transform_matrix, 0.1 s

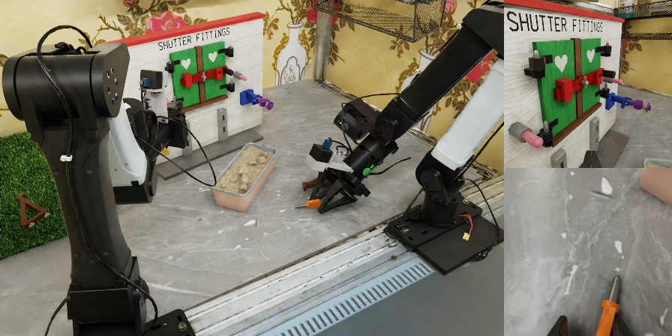R 149 -134 18, 5 76 -65, 100 -9 -3, 33. L 362 78 195, 70 -71 10, -71 -70 -1, 0. Camera -355 291 545, 73 -39 -56, -47 -88 0
right matrix: 0.083 0.995 0.053 0.149 0.648 -0.094 0.756 -0.134 0.757 -0.028 -0.653 0.018; gripper: 0.033
left matrix: -0.075 -0.713 0.697 0.362 0.066 -0.701 -0.710 0.078 0.995 -0.007 0.100 0.195; gripper: 0.000

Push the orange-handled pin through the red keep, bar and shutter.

right matrix: 0.079 0.993 0.088 0.158 0.661 -0.118 0.741 -0.135 0.746 0.000 -0.666 0.015; gripper: 0.034
left matrix: -0.074 -0.713 0.697 0.362 0.066 -0.701 -0.710 0.078 0.995 -0.007 0.099 0.195
